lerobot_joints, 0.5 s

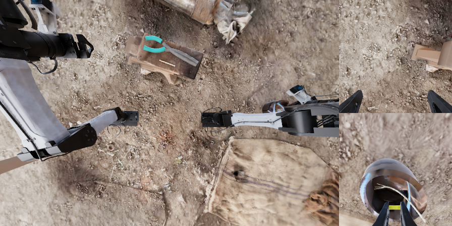R joints -78 110 91 -69 0 -107, 75 -662 103, 0 -3 -100, 48 -88 2, 18. L joints 14 75 93 -81 6 12, 272 350 304, 45 1 -89, 2 -100 0, 94. Camera 47 7 718, -3 0 -100, 2 -100 0
{"right_j1.pos": -78.5, "right_j2.pos": 110.5, "right_j3.pos": 91.3, "right_j4.pos": -69.4, "right_j5.pos": 0.3, "right_j6.pos": -107.3, "right_grip.pos": 19, "left_j1.pos": 14.1, "left_j2.pos": 74.9, "left_j3.pos": 92.9, "left_j4.pos": -81.4, "left_j5.pos": 6.2, "left_j6.pos": 11.6, "left_grip.pos": 100}

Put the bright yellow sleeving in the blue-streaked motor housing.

{"right_j1.pos": -78.5, "right_j2.pos": 112.9, "right_j3.pos": 86.9, "right_j4.pos": -64.5, "right_j5.pos": 0.8, "right_j6.pos": -107.1, "right_grip.pos": 0, "left_j1.pos": 14.1, "left_j2.pos": 74.9, "left_j3.pos": 92.9, "left_j4.pos": -81.4, "left_j5.pos": 6.2, "left_j6.pos": 11.6, "left_grip.pos": 100}
